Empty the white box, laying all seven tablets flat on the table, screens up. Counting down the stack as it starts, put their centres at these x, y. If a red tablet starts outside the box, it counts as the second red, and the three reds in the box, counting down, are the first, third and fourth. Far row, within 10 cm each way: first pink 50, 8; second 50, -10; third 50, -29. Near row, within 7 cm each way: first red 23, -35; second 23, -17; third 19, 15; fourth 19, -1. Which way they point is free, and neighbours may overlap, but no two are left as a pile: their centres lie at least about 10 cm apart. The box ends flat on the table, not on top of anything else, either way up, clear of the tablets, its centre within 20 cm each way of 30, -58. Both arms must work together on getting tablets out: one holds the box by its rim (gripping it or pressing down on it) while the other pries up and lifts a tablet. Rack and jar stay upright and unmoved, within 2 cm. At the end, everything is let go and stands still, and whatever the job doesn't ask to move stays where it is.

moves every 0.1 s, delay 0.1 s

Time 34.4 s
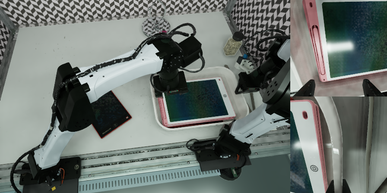C562 R592661340478598500597521513007 L523647329518598501598482511060

R495509482492500502494 L494481507504497497500
R495509482492500502494 L494481507504497497500
R495509483492500502494 L493481507504497498500
R495509483492500502494 L492481506503497498500
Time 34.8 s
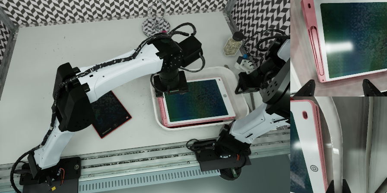C562 R592661340478598500597521513007 L524647329519598502598481511060

R495509482492500502494 L492481506503497498500
R495509482492500502494 L492481506503497498500
R495509482492500502494 L492481506503497498500
R495509483492500502494 L492481506503497498500
R495509482492500502494 L492483505503497498500
R495509483492500502494 L494488503503498499500
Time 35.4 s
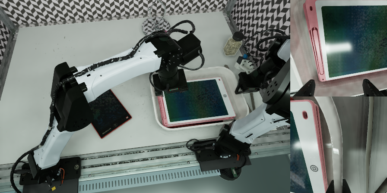C562 R592661340478598500597521513007 L523644330520598503597479513060

R495509482492500502494 L496496501
R495509482492500502494 L498504499
R495509482492500502494 L498507499
R495509482492500502494 L498507499
